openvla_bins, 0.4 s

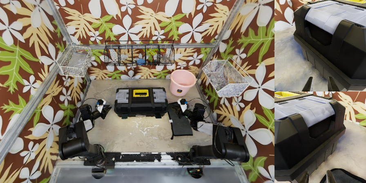R 280 117 859, -65 -35 68, 73 -54 41, 22. L -217 122 868, 66 -37 66, 73 51 -45, 22. Camera 874, -2 -62 -78

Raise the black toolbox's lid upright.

108 128 128 127 129 129 0 149 129 128 128 128 129 0
